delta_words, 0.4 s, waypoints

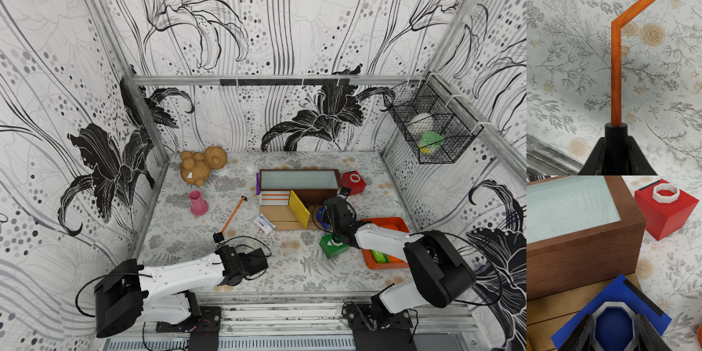R 279 820 507, 14 61 78, 96 10 -25, 42. L -124 829 291, -22 87 44, 91 2 42, 17. Camera 908, 0 77 64, 100 0 0

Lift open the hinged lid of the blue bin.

R right 3 up 8 near 5 tipnear 11 ccw 1 tipleft 17 close 4 L right 0 close 17
